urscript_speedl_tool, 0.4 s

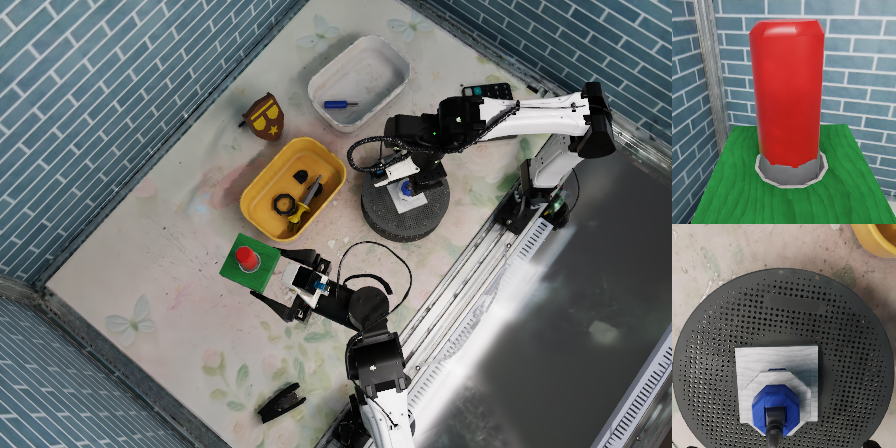R 152 1235 449, -24 97 -10, -38 0 93, 69. L -105 981 197, -91 0 41, 41 -2 91, 72. Camera 1417, 0 96 27, 100 0 0

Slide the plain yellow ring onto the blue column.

speedl(in_tool([0.118, 0.009, 0.023, 0.00, 0.07, -0.09]), a=5) # right
rq_move(65) # right
speedl(in_tool([0.000, 0.000, 0.000, 0.00, 0.00, 0.00]), a=5) # left
rq_move(171) # left
